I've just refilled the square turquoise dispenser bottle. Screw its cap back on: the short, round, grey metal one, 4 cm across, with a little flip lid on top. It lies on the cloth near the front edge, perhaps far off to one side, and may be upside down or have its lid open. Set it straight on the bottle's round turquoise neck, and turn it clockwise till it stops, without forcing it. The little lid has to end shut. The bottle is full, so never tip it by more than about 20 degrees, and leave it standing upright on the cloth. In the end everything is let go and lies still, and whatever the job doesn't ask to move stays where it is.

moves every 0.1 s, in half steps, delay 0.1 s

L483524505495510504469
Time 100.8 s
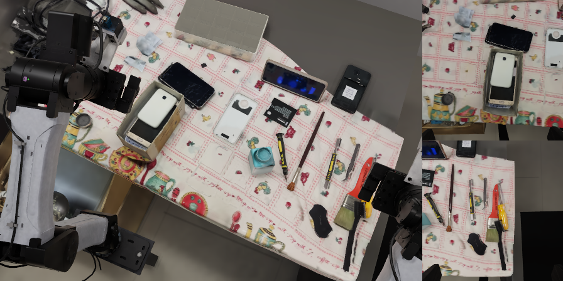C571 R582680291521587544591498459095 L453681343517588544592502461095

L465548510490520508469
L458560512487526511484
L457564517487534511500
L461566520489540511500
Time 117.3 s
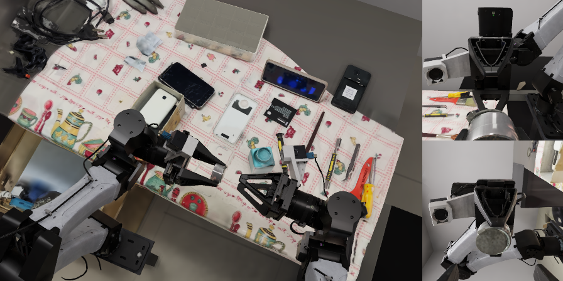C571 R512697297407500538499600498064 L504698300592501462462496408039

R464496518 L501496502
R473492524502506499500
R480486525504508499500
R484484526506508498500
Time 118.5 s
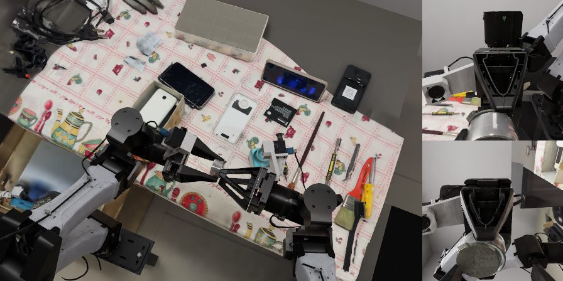C571 R503699301408501538500600496060 L504697303594501465465497406039

R485482510 L505500485500508500500
R487482510 L504500483500508500500
R487482510 L504500483500508500500
R488486509 L502498484502508499500
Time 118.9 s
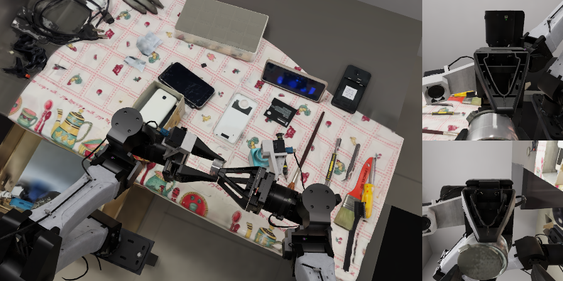C571 R502699301407501537500600496060 L504697302593501464464497407039

R501486513 L500498494
R502486510
R502490506
R501494502
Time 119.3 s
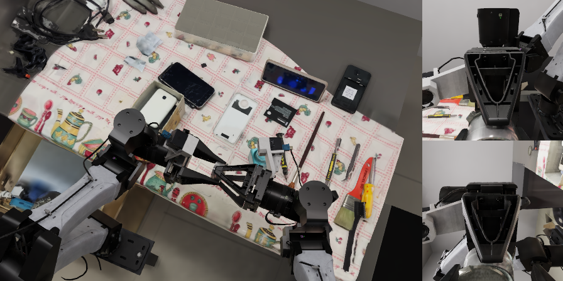C571 R501697302407501538500600497060 L504697301593501463463498407039

hold
R500498500500498500495
R500498500500498500495
R500498500500498500492
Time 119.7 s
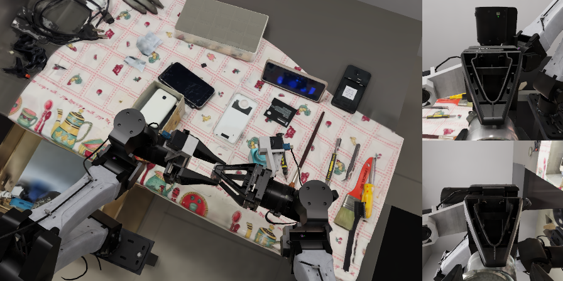C571 R501697302408501538500600498057 L504697301592501462462498408039

R501500497500498500492
R501502497500500500492
R501502497500500500492
R499502498500500500492
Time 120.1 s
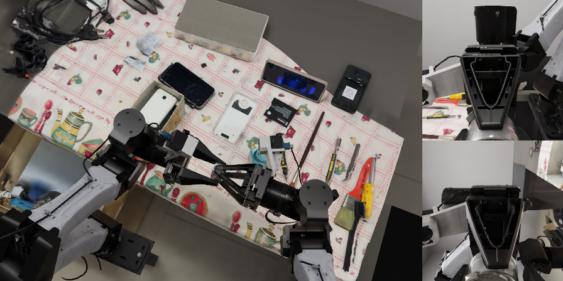C571 R501697302408501538500600498046 L504697301592501462462498408039

R499502498498500501492
R501504497497500499492
R501504497497500499492
R499504498497500499495
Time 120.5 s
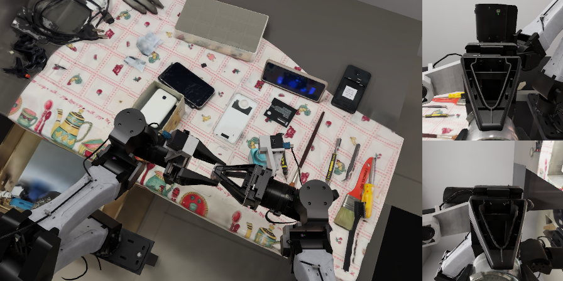C571 R501696302408500538500600499040 L504697300592501462462497408039

R499504498497500499495
R499504498498500501506
R500504500
R500504500
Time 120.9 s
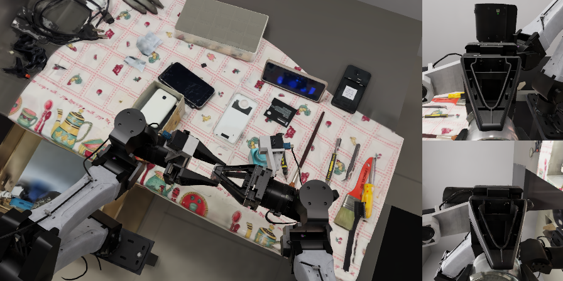C571 R501696302408501538500600499039 L504697300592501462462497408039

hold
R500504500
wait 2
R500504500
R500504500
R500504500
R500506500
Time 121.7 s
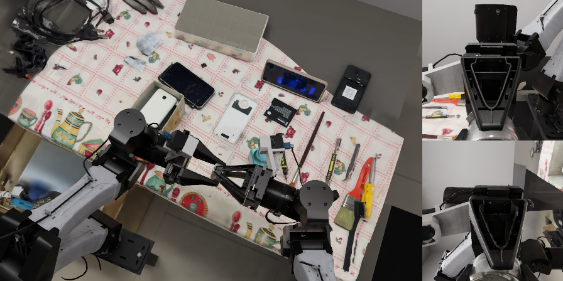C571 R501696302408500538500600499039 L504697300592501462462497408039

R500506500
R500506500
R500506500 L500500500500500500521
R500506500 L500500500500500500521
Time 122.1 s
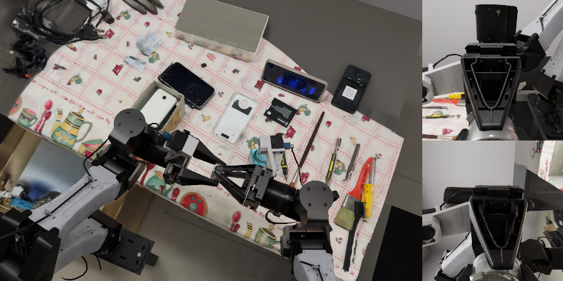C571 R501696302408500538500600499039 L504697300592501462462498408043

L500502500498500501513
R500488500506500498500 L500506500494500502500
R500484500508500499500 L500506500493500503500
R500484500508500499500 L500508500493500503500
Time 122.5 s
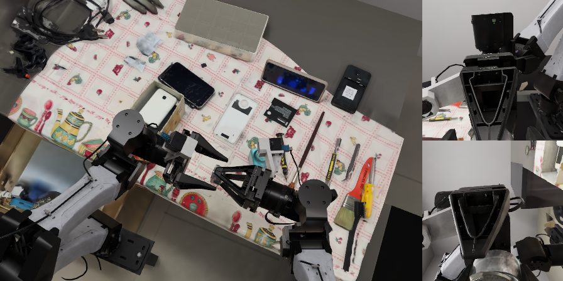C571 R501699302408502538499600493039 L504696300592501462462501408059

R528484500514496492500 L500510500493500503500
R556490499516492487500 L500510500493500505500
R555498504518482476500 L507520502493486505535
R534510499517472467500 L514528503494474507535
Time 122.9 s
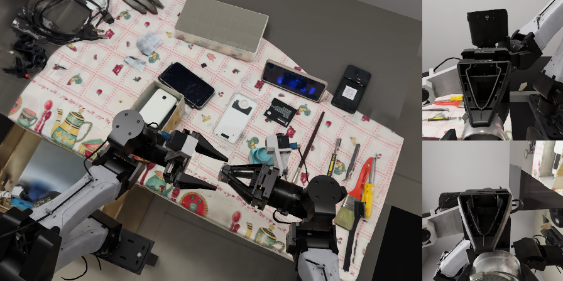C571 R507698304408504539503600498039 L504696301593501462462499407068

R513524495515464462500 L520532503496462506518
R511548489508462460500 L526532511498454505500
R514556486506462457500 L527534519498448507500
R518550484511460453500 L528536528498446507500
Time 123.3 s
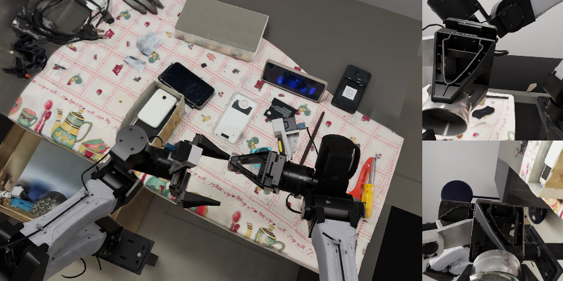C571 R510697308406516530519598509039 L507701298597502475475495403094

R519544482515458447500 L527534530498444507500
R520542479517456444500 L526536533498442507500
R520542475514456447500 L523534536497440508500
R517540472511458451500 L520530539498438507500
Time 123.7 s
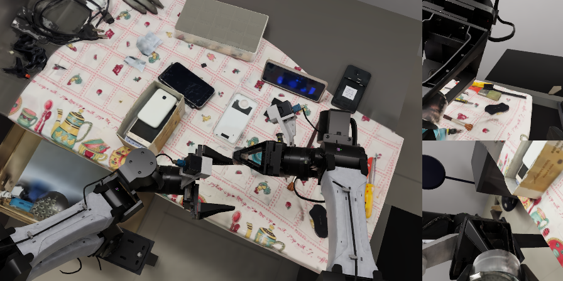C571 R513702312409536519540589523039 L512707297600507496496493400094

R518538474506462455500 L517528543498436505500
R517534483506464457500 L515528544498436505500
R515532490506466457500 L513524544499436503500
R516534492505468457500 L511520545501434502500
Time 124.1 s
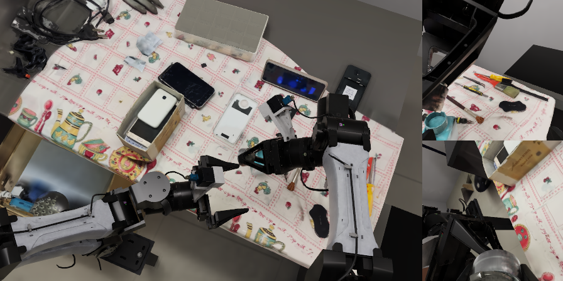C571 R516706313418556509554574540039 L516712298598512518519493402094

R517532495505468457500 L509512544501434497500
R518532497504468455500 L507504545502434495500
R518532497504470455500 L505490545503436490500
R520532496504470455500 L509482544504436488500
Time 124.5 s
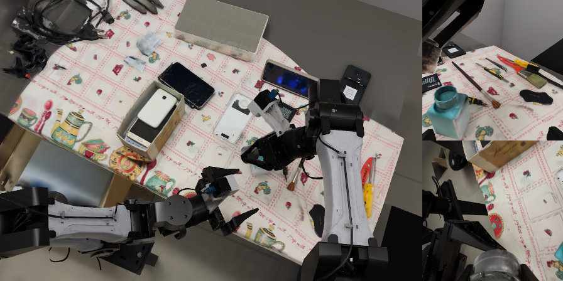C571 R518709315431573503562556555039 L519723299588523541543496410094

R523532497504470455500 L511478539503438486500
R527534502501470454500 L510484535501438487500
R527536504499470453500 L509494533499440487500
R530538505499472453500 L508504531500440489500
